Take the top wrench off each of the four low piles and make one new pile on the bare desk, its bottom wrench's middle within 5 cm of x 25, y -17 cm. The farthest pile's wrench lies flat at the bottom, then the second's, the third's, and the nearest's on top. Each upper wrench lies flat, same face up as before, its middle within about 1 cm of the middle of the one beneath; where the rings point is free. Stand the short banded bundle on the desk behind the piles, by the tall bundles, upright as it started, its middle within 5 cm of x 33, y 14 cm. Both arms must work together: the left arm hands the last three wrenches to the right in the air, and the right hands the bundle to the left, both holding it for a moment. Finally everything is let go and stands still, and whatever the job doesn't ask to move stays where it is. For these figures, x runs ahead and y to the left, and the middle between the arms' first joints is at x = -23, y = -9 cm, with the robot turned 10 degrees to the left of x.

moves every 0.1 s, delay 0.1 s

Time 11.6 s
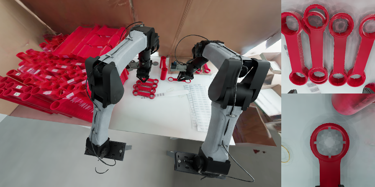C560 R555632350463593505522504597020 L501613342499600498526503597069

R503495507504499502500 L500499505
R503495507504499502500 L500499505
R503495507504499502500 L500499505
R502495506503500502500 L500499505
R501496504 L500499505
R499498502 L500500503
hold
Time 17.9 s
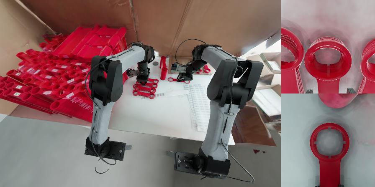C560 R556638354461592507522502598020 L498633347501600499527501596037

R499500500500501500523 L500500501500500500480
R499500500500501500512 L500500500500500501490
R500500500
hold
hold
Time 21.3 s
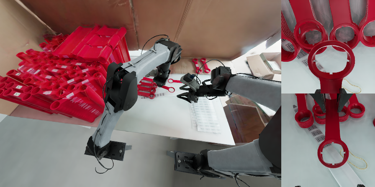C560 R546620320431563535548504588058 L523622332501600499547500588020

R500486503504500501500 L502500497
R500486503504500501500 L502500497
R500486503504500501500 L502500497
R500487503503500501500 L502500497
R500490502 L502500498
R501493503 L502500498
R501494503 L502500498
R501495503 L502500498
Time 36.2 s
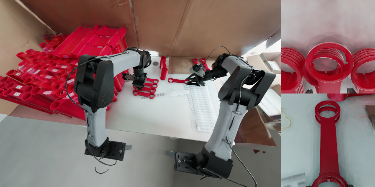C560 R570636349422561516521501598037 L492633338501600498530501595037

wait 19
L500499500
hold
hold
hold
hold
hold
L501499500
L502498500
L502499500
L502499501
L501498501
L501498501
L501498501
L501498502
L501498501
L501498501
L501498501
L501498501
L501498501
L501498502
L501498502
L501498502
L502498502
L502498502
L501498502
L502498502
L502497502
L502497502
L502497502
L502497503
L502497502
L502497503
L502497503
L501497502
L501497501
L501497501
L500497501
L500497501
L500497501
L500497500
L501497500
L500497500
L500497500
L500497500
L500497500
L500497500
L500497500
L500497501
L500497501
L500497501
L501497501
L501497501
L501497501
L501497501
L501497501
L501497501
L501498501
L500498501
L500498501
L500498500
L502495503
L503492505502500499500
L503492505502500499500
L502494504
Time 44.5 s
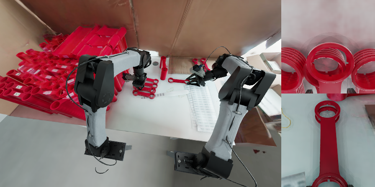C560 R570636349422560516521501598037 L492633338501600498529502596037

L502495503501500500500
L501497503500500500500
L502498503
L502499504
L502499504
L502499504
L502499504
L502499504
L502499504
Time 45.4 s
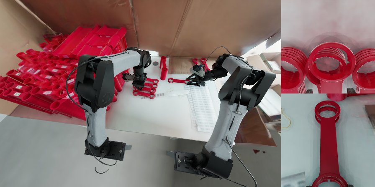C560 R570636349422560516521501598037 L492633338500600498529502596037

L501500503
hold
L500502500
L500502500
L500502500
L500502500
L500502500
L500502500
L500502500
L500502500
L500503500
L500502500
L500502500
hold
L499502499
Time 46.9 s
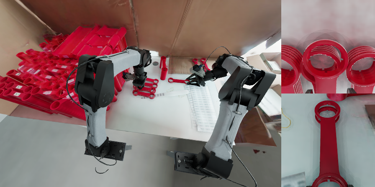C560 R570636349422560516521501598037 L493632339501600499529501596037

L499502499
L499502499
L499502499
L499502499
L499502499
L499503498498500501500
L498503497
L499503498
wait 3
R500500500500500500532 L500501499500500500479
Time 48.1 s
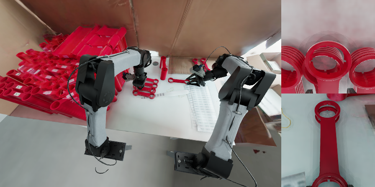C560 R570636349422560516521501598037 L493633339500600497529503596037

R500500500500500500532 L500501499500500500479
R500500500500500500527 L499501499499500500490
R500498502
R500498502
R500498502
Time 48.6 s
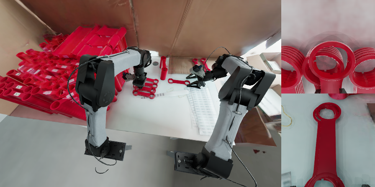C560 R570637348422561516520501598068 L493633338500600497529503596020

R500498502 L500501499500500500507
R500498502
R500498502
R500498502
R500498502
R500498502
R500499501 L499501498
R500498501 L499501498
R500499501 L499501498
R500498502 L499501498
R500498501 L499501498
R500498502 L499501498
R500499501 L499501498
R500498502 L499501498
R500498501 L499501498
R500498502 L499501498
R500498501 L499501498
R500498502
R500498502
R500498502
R500494501 L499497499
R499490500 L500495500
R499480499 L503489502
R498469498 L507482503
R497461497 L518477504502503499500
R498454500504501499500 L531473507505505498500
R492452496506503498500 L544478501505507498500
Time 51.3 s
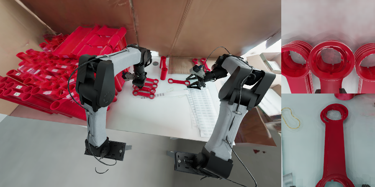C560 R569636345421560511520508598068 L493629337499600494530506595020

R486450492508506498500 L551484497504508498500
R476448483508510498500 L554488494503509498500
R467448475507514499500 L555489494504509498500
R457448467504516501495 L550490495504507498500
R453449463502517504495 L545490496504506498500
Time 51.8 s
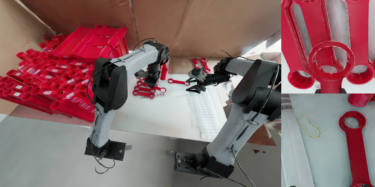C560 R561630334428565522530501596067 L515624332499600496543504590020

R456453466501517506495 L533492499503504498500
R460457470501516507500 L525493502503503498500
R469462479501513507500 L515494504503501498500
R476466486501510507500 L510495504503501498500
R485470496503507506500 L507496504
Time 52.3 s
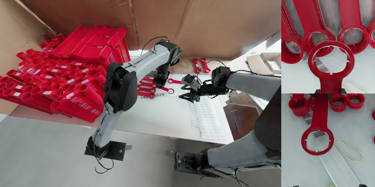C560 R549623320432566533545502589062 L522623330499600497547503588020

R490473501504504505500 L507496504
R493474504505502504500 L507495503
R493474505507500504500 L507495503
R493474506507500503500 L507495504
R493474506508499503500 L507495504503501499500
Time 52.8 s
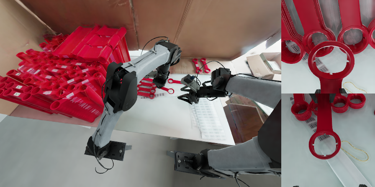C560 R548623319432566533549506587062 L522623330499600497547503588020

R493473506508499503500 L507495504503501499500
R494473506508499503500 L507495504503501499500
R494474506508499503500 L507495504503501499500
R494473506508499503500 L507495504503501499500
R493473506508499503500 L505497503
R494473506508499503500 L502499503
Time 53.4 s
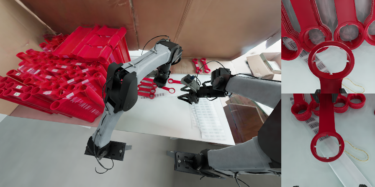C560 R548623319432566533549506587062 L524622331501600498547501588020

R494473506508499503500 L500500502
R494474506508499503500 L500500502
R494473506508499503500 L500500502
R493473506508499503500 L500500502
R494473506508499503500
R494474506508499503500
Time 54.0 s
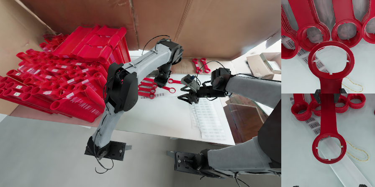C560 R548623319432566533549506587062 L524622331501600499547501588020

R494473506508499503500
R494473506508499503500
R494473506508499503500
R494473506508499503500
R494473506508499503500
R494475505507499503500
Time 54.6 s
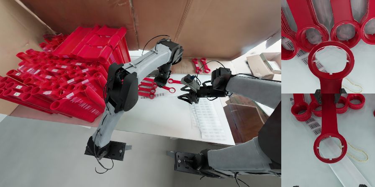C560 R548622319432565534549505587062 L524622331500600500547500588020

R495481505506499503500
R497488504504500502500
R498492503
R498493503
R498494503
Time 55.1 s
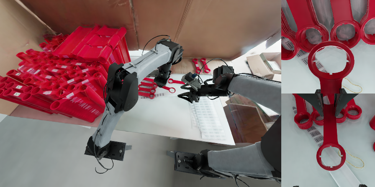C560 R547618320431563537549503587062 L524622331500600500547500588020

R498494503
R499494503
R499494502
R497495504
R495497505
R490501508502499501495
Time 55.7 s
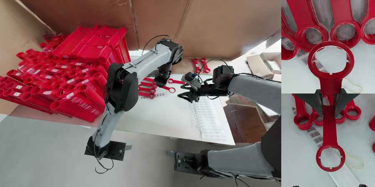C560 R546618320431562537549502587062 L524622331500600500547500588020

R485505508500499501495
R482509508499500501495
R482514507497500502500
R486517504495501502500
R489518502494502501500
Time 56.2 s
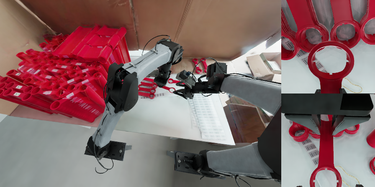C560 R540618325430560539546496589056 L524622331500600500547500588020

R492517500493502501500
R494516500494502500500
R497515500495502500495
R498514499495502500495
R499514498495501500500
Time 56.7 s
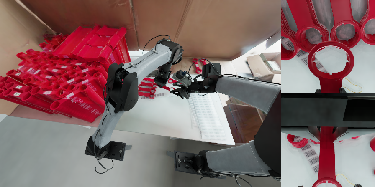C560 R537619326430560539547498588052 L524622331500600500547500588020

R500514498496501500500
R500513498496501499500
R500512498496501499500
R500512498496500499500
R501512498497500500500
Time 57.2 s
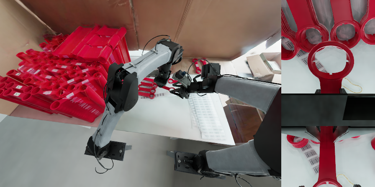C560 R537619326430560539548499588051 L524622331500600500547500588020

R501511498497500500500
R501511498497500500500
R501511498497500500500
R501511498
R501511498497500500500
R501510498
R501508498
R501505499
R501504499
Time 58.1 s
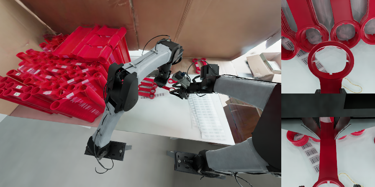C560 R537621326430561537548501588051 L524622331500600500547500588020

R501504499
R501504499
R501504499
R501503499
R501502499
R501502499
R501502499
R501502499
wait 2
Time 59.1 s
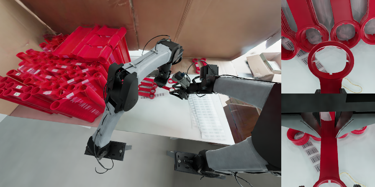C560 R537622326430561537548502588051 L524622331500600500547500588020

hold
hold
R500500500500500499460
R500500500500500499460
R500500500500501500464
R500500500500501500464
